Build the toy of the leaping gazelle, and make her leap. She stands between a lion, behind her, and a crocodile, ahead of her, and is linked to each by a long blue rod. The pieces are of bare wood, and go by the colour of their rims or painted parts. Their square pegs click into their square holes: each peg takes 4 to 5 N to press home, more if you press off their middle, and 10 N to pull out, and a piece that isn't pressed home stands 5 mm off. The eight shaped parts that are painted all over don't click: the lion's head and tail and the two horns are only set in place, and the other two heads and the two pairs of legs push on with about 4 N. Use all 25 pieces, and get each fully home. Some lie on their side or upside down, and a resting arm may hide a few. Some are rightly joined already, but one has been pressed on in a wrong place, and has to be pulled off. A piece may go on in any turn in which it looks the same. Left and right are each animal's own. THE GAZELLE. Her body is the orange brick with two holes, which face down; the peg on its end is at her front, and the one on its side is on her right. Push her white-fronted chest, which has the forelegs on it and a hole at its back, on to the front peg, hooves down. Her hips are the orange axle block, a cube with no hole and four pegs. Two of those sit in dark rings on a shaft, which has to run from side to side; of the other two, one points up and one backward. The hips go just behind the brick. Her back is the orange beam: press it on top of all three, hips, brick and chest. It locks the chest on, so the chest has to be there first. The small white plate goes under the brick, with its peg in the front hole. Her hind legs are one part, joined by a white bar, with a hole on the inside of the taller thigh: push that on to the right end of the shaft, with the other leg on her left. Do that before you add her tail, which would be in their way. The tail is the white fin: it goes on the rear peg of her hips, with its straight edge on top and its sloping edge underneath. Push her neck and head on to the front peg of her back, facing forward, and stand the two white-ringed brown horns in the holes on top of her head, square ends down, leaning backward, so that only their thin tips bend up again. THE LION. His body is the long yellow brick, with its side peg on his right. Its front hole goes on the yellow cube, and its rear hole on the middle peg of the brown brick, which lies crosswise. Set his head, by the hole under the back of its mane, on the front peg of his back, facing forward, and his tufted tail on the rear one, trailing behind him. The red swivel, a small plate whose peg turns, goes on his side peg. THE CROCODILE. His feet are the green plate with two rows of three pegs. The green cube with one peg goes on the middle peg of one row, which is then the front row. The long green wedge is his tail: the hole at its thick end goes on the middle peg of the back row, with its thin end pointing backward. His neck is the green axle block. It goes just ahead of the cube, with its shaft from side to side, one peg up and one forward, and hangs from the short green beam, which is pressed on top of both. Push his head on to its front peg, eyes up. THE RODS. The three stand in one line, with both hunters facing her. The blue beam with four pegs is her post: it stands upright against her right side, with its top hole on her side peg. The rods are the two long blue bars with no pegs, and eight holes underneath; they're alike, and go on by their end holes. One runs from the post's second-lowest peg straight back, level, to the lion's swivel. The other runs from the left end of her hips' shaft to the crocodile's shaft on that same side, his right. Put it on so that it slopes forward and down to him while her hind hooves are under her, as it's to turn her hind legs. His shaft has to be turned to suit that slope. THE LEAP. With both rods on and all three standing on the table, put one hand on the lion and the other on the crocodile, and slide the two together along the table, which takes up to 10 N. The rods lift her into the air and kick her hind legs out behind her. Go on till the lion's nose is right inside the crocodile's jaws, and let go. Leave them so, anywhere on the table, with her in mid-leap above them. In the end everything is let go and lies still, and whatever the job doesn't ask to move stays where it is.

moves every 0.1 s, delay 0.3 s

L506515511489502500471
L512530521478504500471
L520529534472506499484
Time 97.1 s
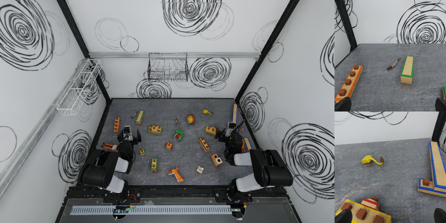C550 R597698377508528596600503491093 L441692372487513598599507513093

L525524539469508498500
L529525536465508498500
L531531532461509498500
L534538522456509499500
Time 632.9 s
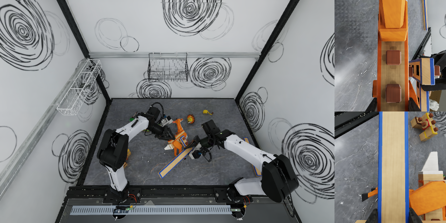C550 R528688332422562489448447567031 L510687351578558479551420469032

R499494500 L501501494497501499490
R499494501 L501501494497501499490
R501499497 L501501494497501499490
R503502494502501502490 L501501494497501499490
R504505492 L501501494497501499490
R504505491 L500501495497501499490
R501501496 L500502496
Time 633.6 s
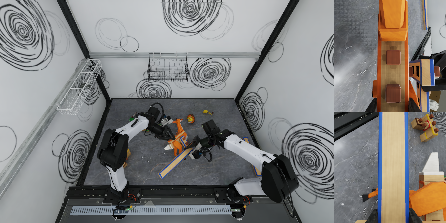C550 R528688331422561488448446567031 L510687351578558478551420469032

L499502497
R499498501 L499503498
R498498503 L499503498
R496497505501501502490 L499503498
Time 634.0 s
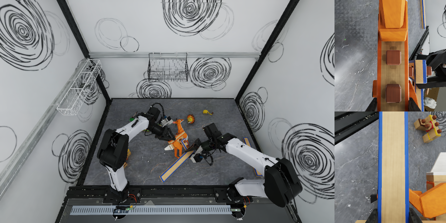C550 R530690329421561489449445566031 L511687350579557477550419470032

R495497506 L499503498
R494496507502501502490 L499503498
R494496508 L499503498
R494496507 L499503498
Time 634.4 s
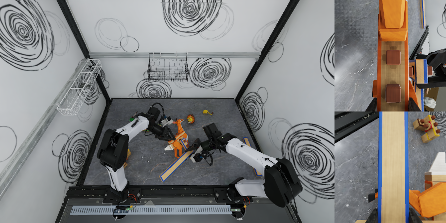C550 R529690330421560490449444566031 L511687350579557477550419470032

R495496506 L499503498
R496495506 L499503499
R496495506
R497495506
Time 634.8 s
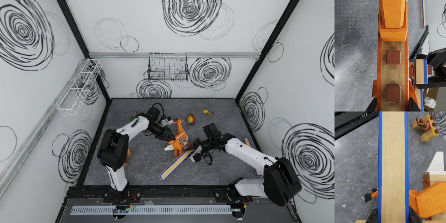C550 R529690330421560490449444565031 L510687350579557477550419470032

R497495505
R497495505
R497495505
R497495505
R497495505
R497496505
R498498504
R499500502
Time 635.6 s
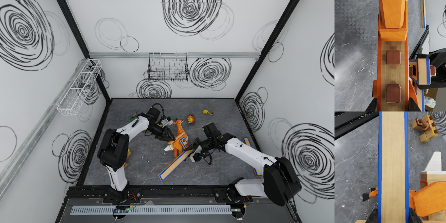C550 R528690331420560490450443565031 L510688350579557476550418471032

hold
hold
hold
R501498497499500499490
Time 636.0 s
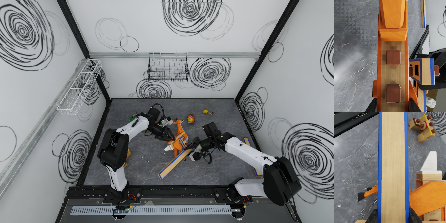C550 R528689332420559491450443565031 L510688350579557476550418471032

R503497494498500499490
R504496492497500498490
R505496492497500498490
R504496493
R503496495
R501497498
R499498500
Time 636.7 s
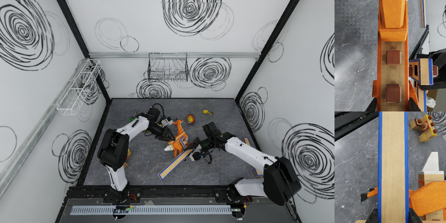C550 R528689331421560490450445567031 L510688350579557476550418471032

R497500502501500500490
R498501502
R499501501
hold
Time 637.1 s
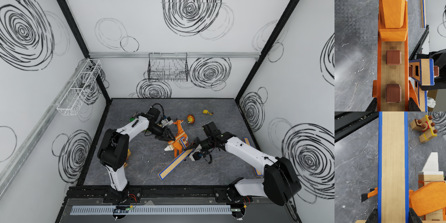C550 R528688331421560490450445567031 L510688350579557476550418471032

hold
hold
R500501501
hold
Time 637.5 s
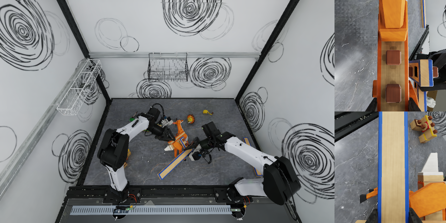C550 R527688331421560490450445567031 L510688350579557476550418471032

R500501501500499500490
R499502501
R499503501
R499503500
R499502500
R499502500
R499503500
R499504500500498499490
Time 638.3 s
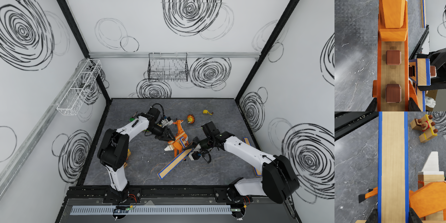C550 R527689331421560489450446567031 L510688350579557476550418471032

R498505500
R498506500
R502510498499502497490
R505514497497504495490 L501497500
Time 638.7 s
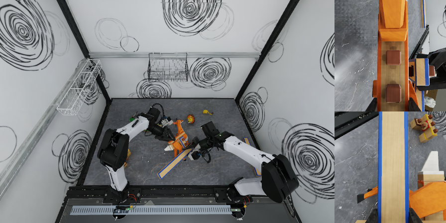C550 R527689332421560489449445567031 L510688350579557476550419471032

R503511493497502497490 L501497500
R501508488497499499490 L501497500
R498501494501498502490 L501496501
R495495501505498504490 L501495501
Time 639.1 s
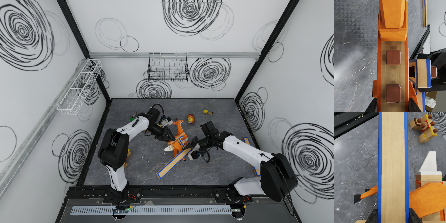C550 R526690332421560489450446567031 L510688350578557476551419472032

R498497505506500502490 L502495502
R501500506505502500490 L502495502
R504503507503503498490 L501496502
R505504506503503498490 L501496502
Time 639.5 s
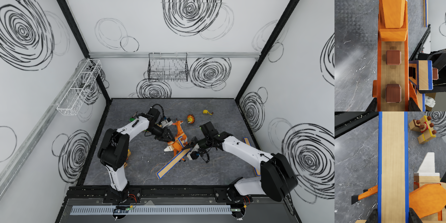C550 R525689333420559490450443565031 L510689349578558475551419472032

R506505502501502497490 L501496502
R505506498499501497490 L502496502
R506507495498501497490 L501496502
R506508494497501497490 L501496502
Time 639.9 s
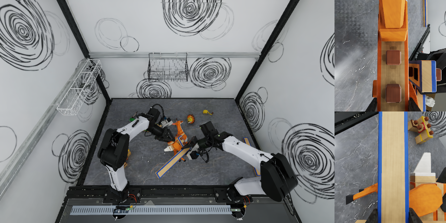C550 R524689333419558490450442565031 L510689349578557475551419472032

R506508494497501497490 L501496502
R506508495498501497490 L501496502
R507508495498501497490 L501496502
R507508495498501497490 L501496502
R507508495498501497490 L501496502
R507508495498501497490 L502496502
R507508495498501497490 L502496502
R506507495498501497490 L501496502
R504506496498501497490 L501496502
R503504499 L502495502
R502503500 L502495502
R502504500 L502496502
R502503500 L501495502
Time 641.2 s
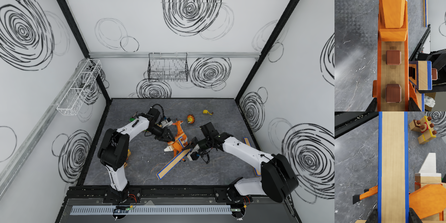C550 R525690332420559489450444566031 L510689349578558475551419472032

R502503501 L501496502
R502503501 L502496502
R502504501 L502496502
R502503501 L502495502
R502503501 L501495502
R502503501 L501496502
R502503501 L501495502
R502503500 L502495502
R502503500 L502495502
R502503500 L502495502
R502503501 L501495502
R501503501 L501495502
R504495500501500500490 L500498503502499500490
R506489499501500501490 L499499503502499501490
R506485499 L498500503
R503485501503499503490 L498500503
R500486503504499503490 L499500503
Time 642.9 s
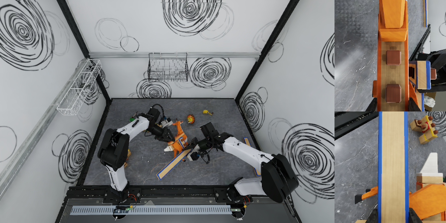C550 R526690331421560489449445567031 L510689349578558475551419472032

R498489504504499503490 L500499502
R497490505503499503490 L501497502
R501489505503500502490 L501496502502500500490
R504489505502501502490 L501495502
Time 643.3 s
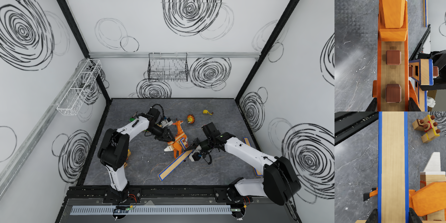C550 R528690329421561488449447568031 L510689349578558476551419472032

R506488505502502501490 L502494502502500499490
R503488504503501502490 L502494502
R500488504504500502490 L501494502
R498489505504500502490 L501495502
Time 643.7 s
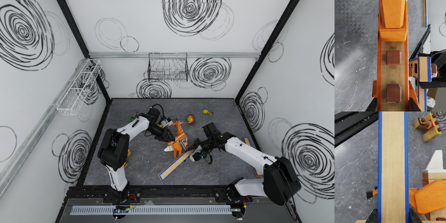C550 R529690329422561488449449570031 L510689349578558476551419472032

R495492506504499502490 L501495502
R492493506505498503490 L501495503
R490495507505497503490 L501495502
R491495508505497503490 L501495502
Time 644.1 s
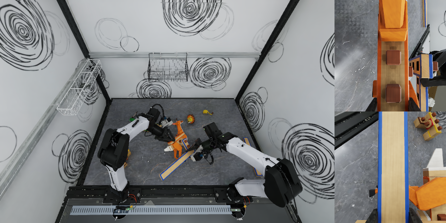C550 R530689329422562488450450571031 L510689349578557475551418472032

R491495507505498502490 L501495502
R492493507505498503490 L501495503
R493492507505498503490 L501495502
R494492507505499503490 L501495502
